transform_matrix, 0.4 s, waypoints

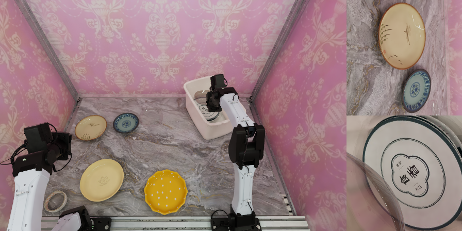R 554 -251 146, 53 2 -85, -85 -4 -53, 3. L 279 380 231, 71 16 -69, 70 -10 70, 29. Camera -109 -46 883, 62 0 -78, 0 -100 0
right matrix: 0.048 -0.846 0.531 0.554 -0.999 -0.042 0.023 -0.251 0.003 -0.531 -0.847 0.146; gripper: 0.003
left matrix: -0.042 0.703 0.710 0.279 0.982 -0.102 0.159 0.380 0.184 0.704 -0.686 0.231; gripper: 0.029

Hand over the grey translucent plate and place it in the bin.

right matrix: 0.066 -0.810 0.583 0.560 -0.998 -0.060 0.029 -0.252 0.012 -0.584 -0.812 0.117; gripper: 0.000
left matrix: -0.092 0.711 0.697 0.277 0.973 -0.084 0.214 0.392 0.211 0.698 -0.684 0.229
